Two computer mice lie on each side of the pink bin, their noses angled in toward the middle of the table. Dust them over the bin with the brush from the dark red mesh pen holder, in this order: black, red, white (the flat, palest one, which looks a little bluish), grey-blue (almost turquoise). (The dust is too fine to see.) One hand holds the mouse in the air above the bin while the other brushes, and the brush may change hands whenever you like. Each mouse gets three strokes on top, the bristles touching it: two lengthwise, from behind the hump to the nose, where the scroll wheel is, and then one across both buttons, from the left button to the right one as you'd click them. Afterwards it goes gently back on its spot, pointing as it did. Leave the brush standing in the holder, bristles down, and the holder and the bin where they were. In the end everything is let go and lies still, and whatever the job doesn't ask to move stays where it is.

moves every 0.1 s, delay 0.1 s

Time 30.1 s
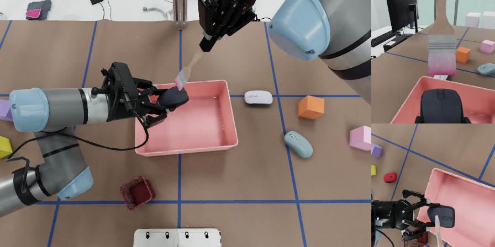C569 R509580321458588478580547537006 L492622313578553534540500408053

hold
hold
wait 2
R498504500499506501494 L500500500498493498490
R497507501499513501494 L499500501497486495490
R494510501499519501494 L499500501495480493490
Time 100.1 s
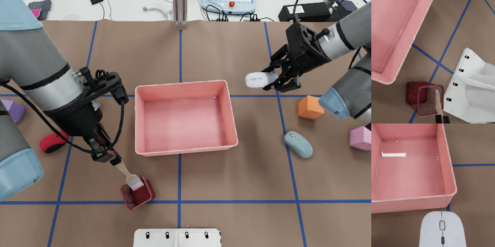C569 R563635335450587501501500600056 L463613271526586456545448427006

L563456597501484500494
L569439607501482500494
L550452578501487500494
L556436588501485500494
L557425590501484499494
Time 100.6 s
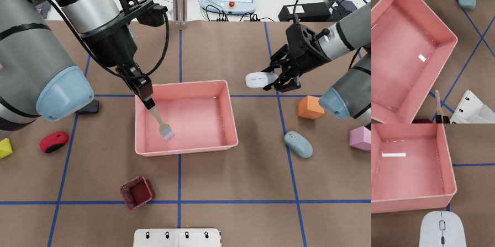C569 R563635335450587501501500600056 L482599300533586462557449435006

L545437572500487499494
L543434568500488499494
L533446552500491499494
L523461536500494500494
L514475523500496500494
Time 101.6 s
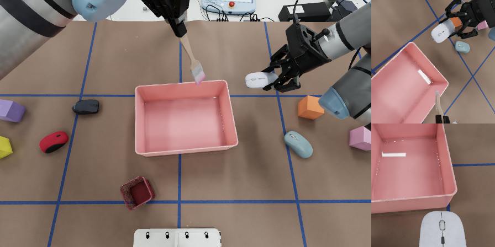C569 R563635335450587501501500600056 L499575326540586468566449444006

hold
hold
R497501500
R489504499502502500490
R478508497504505500490
R463511494507509500490
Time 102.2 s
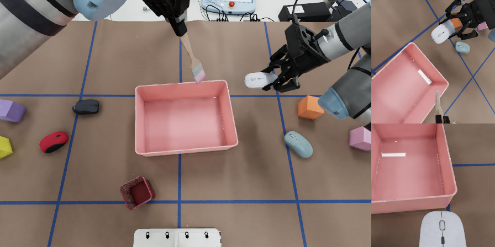C569 R563636335450587501502500600056 L499575326540586468566449445006

R448512490509513502490
R435510486511518505490
R424506481513522509490
R416498476513525513490
R412488471513527518490
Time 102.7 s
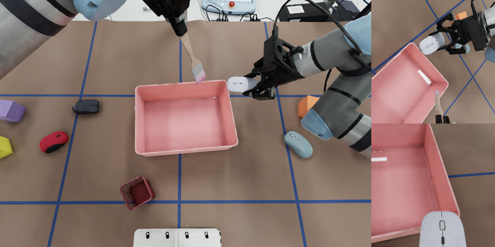C569 R546639333449585517516490598056 L499575326540586468566449445006

R412477466511528522490
R417468462509529526490
R425461459507528528490
R435458459504526529490
R447458462503523528490
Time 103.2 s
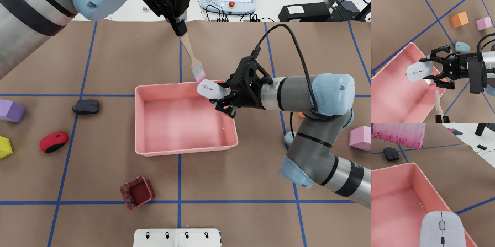C569 R521633323441569542546486588056 L499575326540586468566449444006

R460462468501519524490
R473470476500514519490
R484480484500510512490
R492488490500506507490
R496494495500503504490
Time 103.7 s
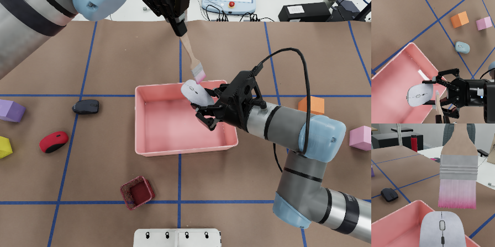C569 R509623314436554554564498577056 L499575326540586468566449445006

R498497497
R500498499
hold
hold
hold
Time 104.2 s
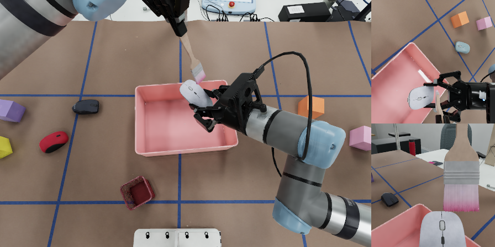C569 R508622313436553556565499576056 L499575326540586468566449445006

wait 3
L502504496501499501494
L505508493
L507512490501498502494
L509514487501498503494
L510516486502498503494
L510516486502498504494
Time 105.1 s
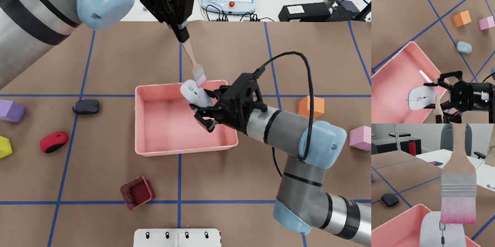C569 R508622313436552556565499576056 L501578324539587469567451445006

L509514488502498503494
L508516489
L507517490
L506519490
L505521490
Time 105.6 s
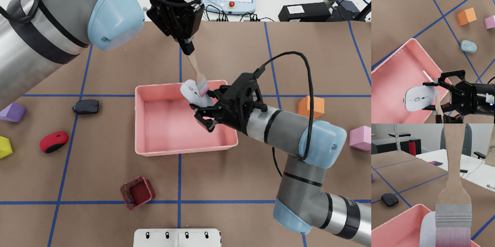C569 R508622313436553556565499576056 L503583320537588471570453446006

L505522491
L505522491
L505522491
L504518493
L501519497
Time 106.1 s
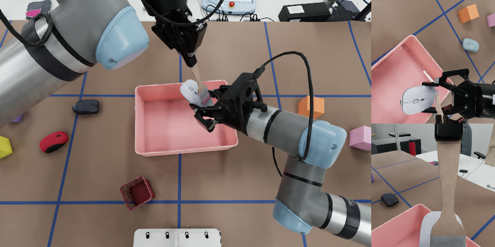C569 R508622313436553556565499576056 L505589317537589471570454445006

L499519500
L497521502
L496520503
L493511505
L491502507
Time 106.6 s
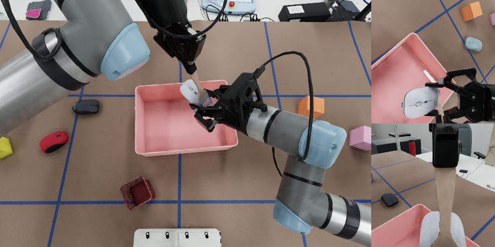C569 R508622313436552556565499576056 L505594317537589471570453445006

L488494509
L486488512
L486486513
L485486514
L484487514
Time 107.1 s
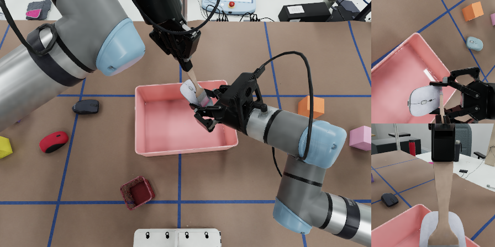C569 R508622313436552556565499576056 L502593319537588471570453445007

L483487516
L482487516
L483489515
L482490516
L481491516
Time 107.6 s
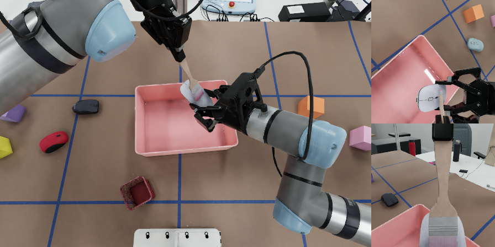C569 R508622313436552556565499576056 L498590323537588471569453445007

L480492517
L481493516
L481496517
L481498517
L480500517
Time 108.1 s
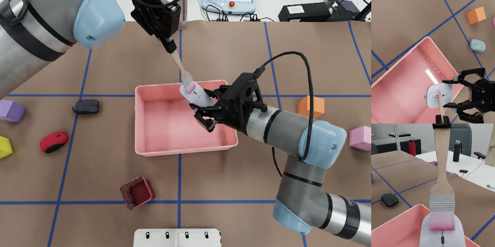C569 R508622313436552556565499576056 L493588327537589471570453445006

L479501517
L486496512
L493490506
L499485501
L504481497
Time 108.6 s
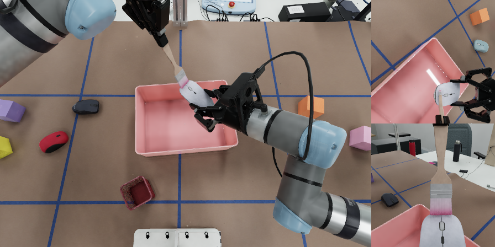C569 R508622313436552556565499576056 L488587330536589471570454446006

L508477494
L508478494
L511485493
L513492491
L515499489
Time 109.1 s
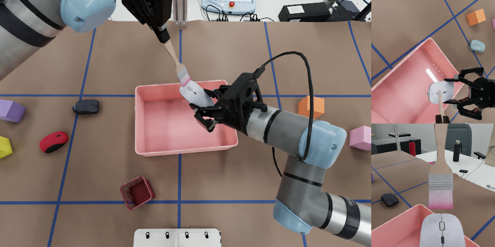C569 R508622313436552556565499576056 L490582329536589471570454446006

L517504487
L519506485
L519507485
L519507486
L518508486
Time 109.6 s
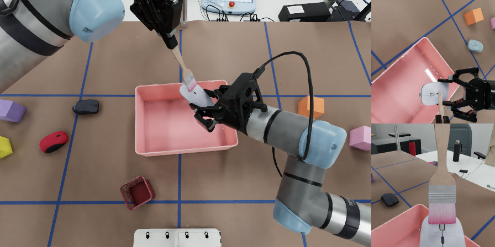C569 R508622313436552556565499576056 L495584325536589471570454446006

L518509486
L518510486
L518511486
L518512486
L518512487
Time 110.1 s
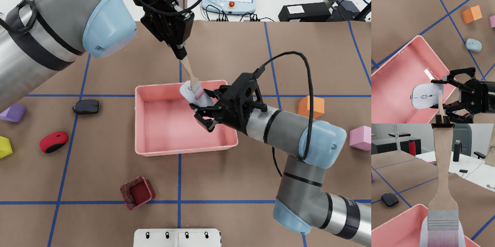C569 R508622313436553556565499576056 L500587321536589471570454446006

L517513487
L517512488
L512515492
L507517496
L502519500
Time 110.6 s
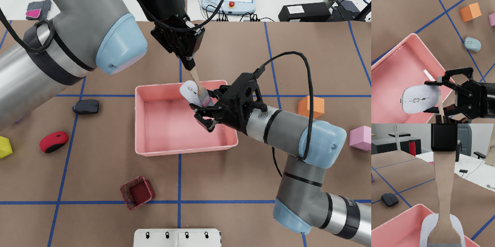C569 R508622313436553556565499576056 L504591317536589471570454446006

L498520502
L494512505
L491502507
L488495509
L486489512
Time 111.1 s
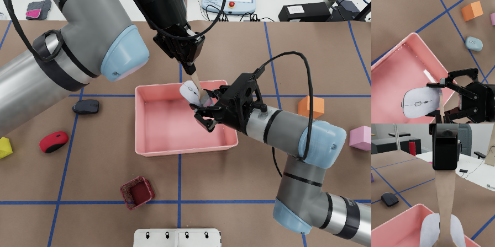C569 R508622313436553556565499576056 L504595317537588471569453445007

L486487513
L485487514
L484487514
L483487515
L481488516
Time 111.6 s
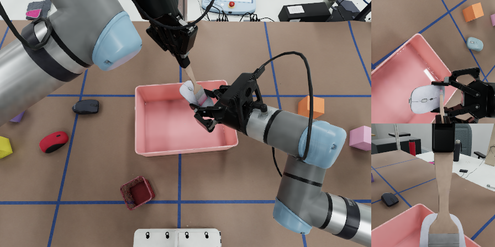C569 R508622313436553556565499576056 L501592320537588471570453445007

L483489515
L482491516
L481492516
L480493517
L481494516
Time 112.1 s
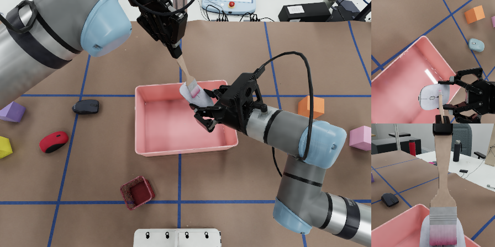C569 R508622313436552556565499576056 L496589324537588471570453445007

L481496517
L481498517
L480500517
L480501517
L483501514
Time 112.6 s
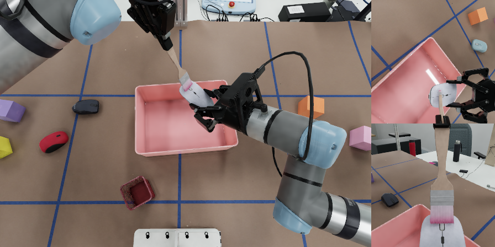C569 R508622313436552556565499576056 L491588329537589471570453445006

L490496509
L496490503
L501484499
L505480496
L506481496
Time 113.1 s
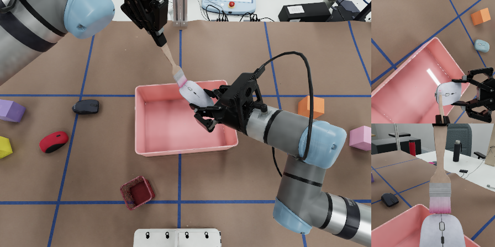C569 R508622313436552556565499576056 L488587331536589471570454446006

L507480496
L507479496
L508477495
L509476494
L507481496
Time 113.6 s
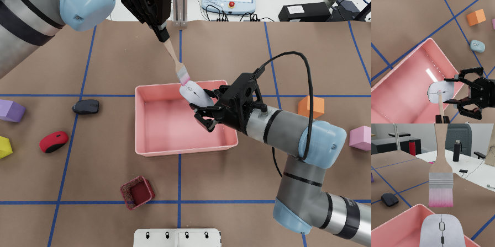C569 R508622313436553556565499576056 L490582329536589471570454446006

L505486497
L503490499
L501493500
L501495501
L500496501
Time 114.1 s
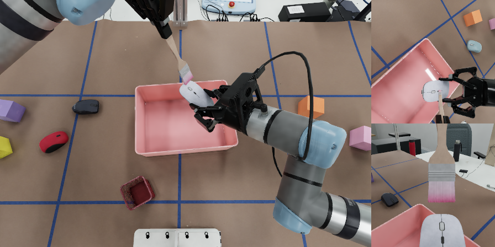C569 R508622313436553556565499576056 L491579328536589471570454446006

L500497501
L500497501
hold
hold
hold
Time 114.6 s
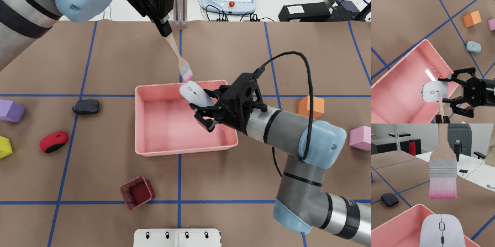C569 R508622313436553556565499576056 L491577328537589471570454446006

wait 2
R499500499503492499490 L500505497499508500494
R499500499506485498490 L500509495499515500494
R499500499509477498490 L502514492498522500494
R499501499511473497490 L504518489497527499494
R499500499512471497490 L507520487497529499494
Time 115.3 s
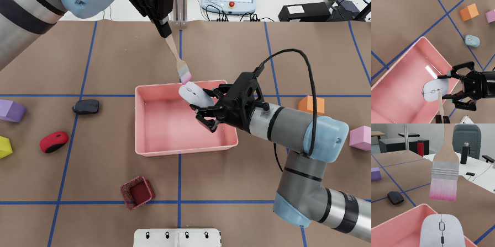C569 R508622313431551551557496582056 L491579328534588468564453439006

R500500499512470497490 L509520487497529499494
R500500499510476498490 L509517489498524499494
R500500499510477498490 L510517490498522500494
R500500499510477498490 L512517490498522500494
R500500499509479498490 L511516491498520500494
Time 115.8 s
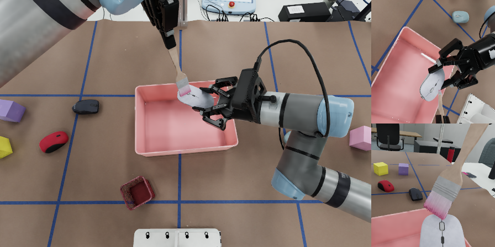C569 R508622313420548535532484593056 L493584325524587458545451425006

R500500499509479498490 L513516491498520500494
R500500499508479498490 L514516491498521499494
R500500499508480498490 L515516491498520499494
R500500500508479498490 L515518493498520499494
R500500500508479498490 L515519495498520500494
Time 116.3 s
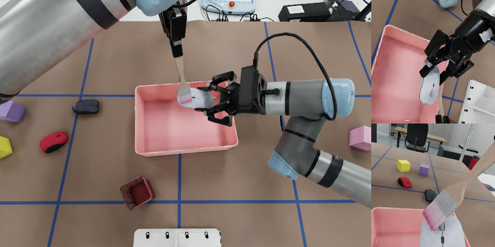C569 R508622312415548521510475596056 L497588322515586452528450418006

R500500500509479498490 L515520497498520500494
R500500500507484499490 L512516498499516500494
R500500500505489499490 L508508503499512500494
R500500500503494500490 L504500507499507500494
R499499500501497500490 L501494512499504500494
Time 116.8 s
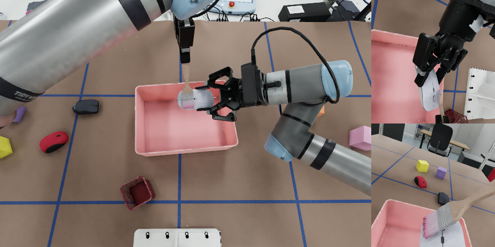C569 R508622312413548509492468595056 L501592322507586449513449415007

L500493511
L498493514
L498494515
L498496514
L498497515
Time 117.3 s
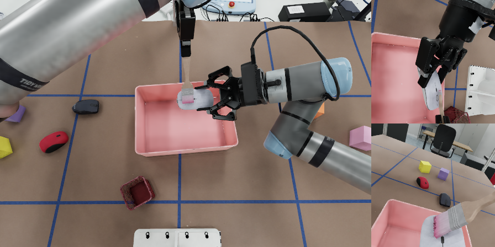C569 R508622312413548508490468594056 L501590325505585448510448415007

L498498515
L498499515
L498499512
L498500512
L498500511
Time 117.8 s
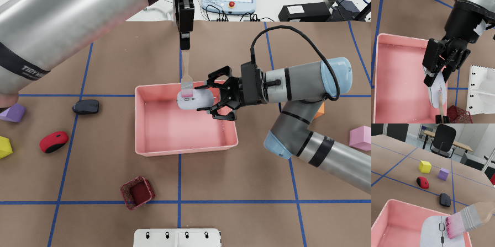C569 R508622312413548508490468594056 L501589329505585448511448415006

L498500511
L498501510
L498501509
L499501507
L499499506
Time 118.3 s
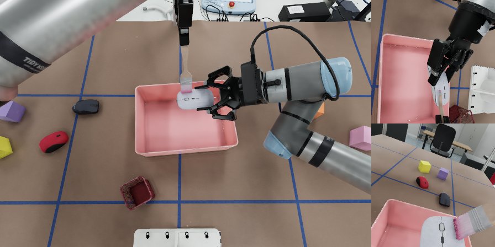C569 R508622312413548508491468594056 L500589332505585448511448415007

L499498505
L499497504
L499496503
L499496503
L499496502
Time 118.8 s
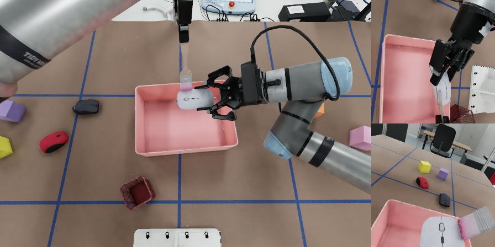C569 R507621312413548508491468594056 L500589334505585448510448415006

L499496502
L500496502
L500497502
L500497502
L499497502
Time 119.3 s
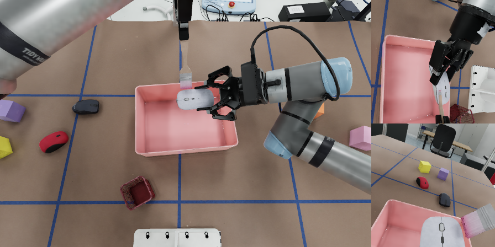C569 R507622312413548508491468594056 L500587334505585448510448415006

L499497502
L499496502
L499496502
L500497501
L500498501
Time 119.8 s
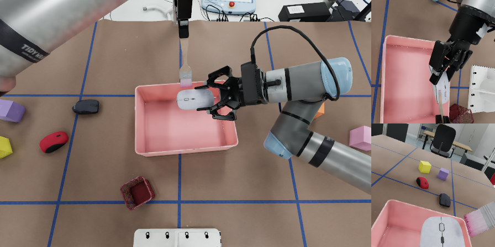C569 R507622312413548508491468594056 L500586335505585448510448415006

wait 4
R505504504500500498490
R520513515499501492490
R543526530496504484490
R571537546493507475490
R598544557489509469490
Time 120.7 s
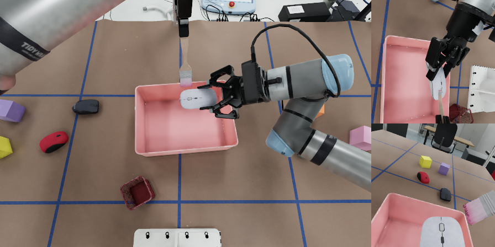C569 R512625315416553508489469595056 L500586335505585448511448415006

R584535547490508474490
R598532546487510473490
R607527542484511474490
R614523538482513475490
R609517532482513478490
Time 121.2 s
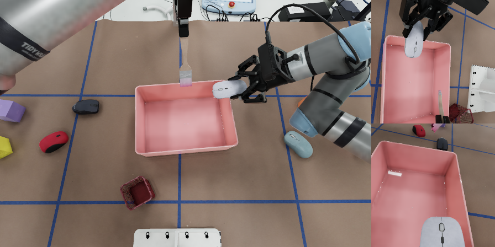C569 R539636329435576507492484598056 L500586335505585448511448415006

R588510523485511483490
R560505514489508489490
R536501508494505494490
R519499504497503497490
R509499502
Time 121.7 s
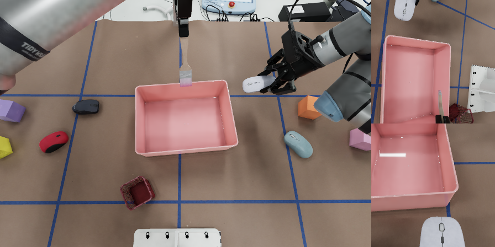C569 R563640336449586501500499600056 L500586335505585448511448415006

R504498501
R502498501
R501498501
hold
hold
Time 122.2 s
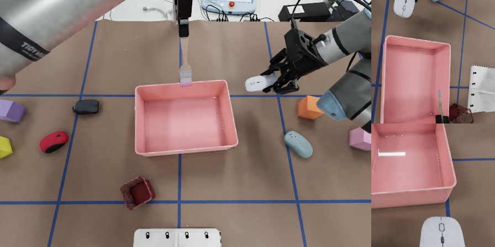C569 R565640336450587501501500600056 L500586335505585448511448415006

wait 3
R501506500
R503511501
R505517502
R507521502
R507523503
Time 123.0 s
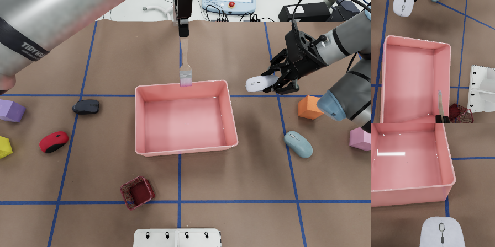C569 R566641337450587501501500600056 L500586335505585448511448415006

R507524503
R507524503
R507525503
R507525502
R507525502
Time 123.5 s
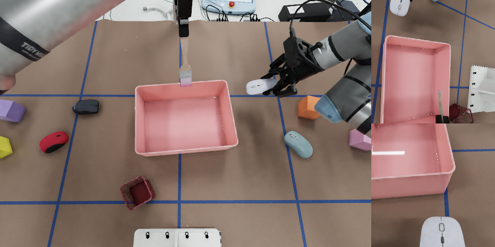C569 R568648338450587501501500600056 L500586335505585448511448415006

R506525502
R506525502
R506525502
R506525502
R505525502
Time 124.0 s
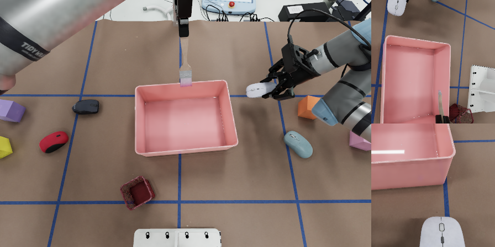C569 R571655338450587501501500600056 L500586335505585448510448415006

R505525502
R504525502
R504525501
R503525501
R502525500
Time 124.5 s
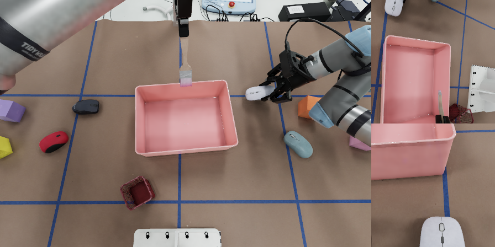C569 R572662339450587501501500600056 L500586335505585448510448415006

R501520500
R500514500
R499508500
R499504499
R499502499
